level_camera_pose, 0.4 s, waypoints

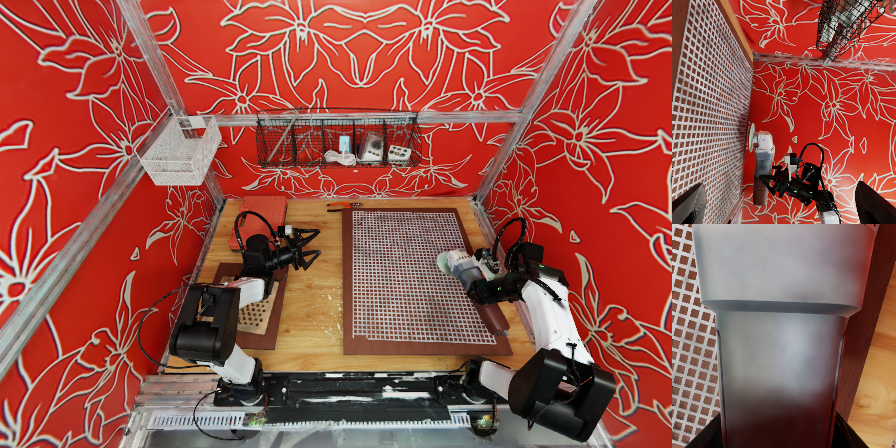R 417 749 367, -12 93 34, 98 4 22, 55. L -68 680 500, 87 7 49, 3 -100 8, 94. Camera 872, -1 76 65, 100 1 0
R604687342488593534598504522055 L483670375587507549503400508094

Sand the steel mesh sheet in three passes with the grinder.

R611681352483587546596504529013 L483670375587506549503400508094
